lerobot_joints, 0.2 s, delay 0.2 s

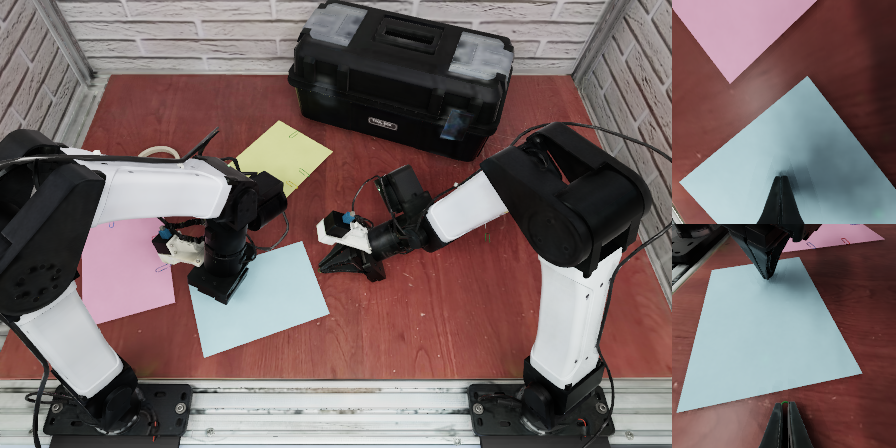R joints 33 114 45 12 -55 -48, 234 6 12, -17 86 -49, 98 16 -5, 7. L joints -37 101 54 -59 -5 -107, 180 184 15, -18 22 -96, 91 -33 -25, 0. Camera -118 -6 707, 53 0 -85, 0 -100 0
{"right_j1.pos": 32.6, "right_j2.pos": 113.7, "right_j3.pos": 44.6, "right_j4.pos": 11.7, "right_j5.pos": -54.8, "right_j6.pos": -48.2, "right_grip.pos": 7, "left_j1.pos": -36.5, "left_j2.pos": 100.6, "left_j3.pos": 54.2, "left_j4.pos": -59.1, "left_j5.pos": -5.2, "left_j6.pos": -106.9, "left_grip.pos": 0}

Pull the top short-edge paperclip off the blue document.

{"right_j1.pos": 31.4, "right_j2.pos": 113.3, "right_j3.pos": 45.1, "right_j4.pos": 5.9, "right_j5.pos": -55.3, "right_j6.pos": -55.0, "right_grip.pos": 0, "left_j1.pos": -35.6, "left_j2.pos": 103.9, "left_j3.pos": 50.6, "left_j4.pos": -50.7, "left_j5.pos": -7.4, "left_j6.pos": -106.4, "left_grip.pos": 0}
